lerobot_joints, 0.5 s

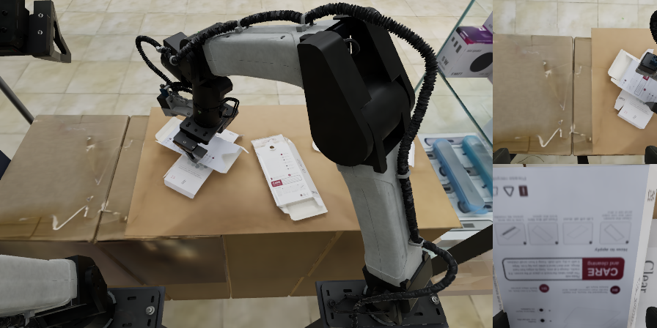R joints 43 124 101 -59 -3 -16, 325 69 58, 7 12 -99, 86 -51 -1, 94. L joints 13 77 99 -84 7 10, 273 284 313, 48 -1 -88, 2 -100 3, 94. Camera -82 4 550, 58 -3 -82, -4 -100 2
{"right_j1.pos": 42.6, "right_j2.pos": 124.2, "right_j3.pos": 100.8, "right_j4.pos": -59.1, "right_j5.pos": -2.8, "right_j6.pos": -16.5, "right_grip.pos": 100, "left_j1.pos": 13.4, "left_j2.pos": 76.7, "left_j3.pos": 98.5, "left_j4.pos": -84.2, "left_j5.pos": 7.0, "left_j6.pos": 10.3, "left_grip.pos": 100}

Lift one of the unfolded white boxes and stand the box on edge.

{"right_j1.pos": 42.7, "right_j2.pos": 125.0, "right_j3.pos": 99.9, "right_j4.pos": -58.0, "right_j5.pos": -2.4, "right_j6.pos": -15.9, "right_grip.pos": 100, "left_j1.pos": 13.4, "left_j2.pos": 76.7, "left_j3.pos": 98.5, "left_j4.pos": -84.2, "left_j5.pos": 7.0, "left_j6.pos": 10.3, "left_grip.pos": 100}
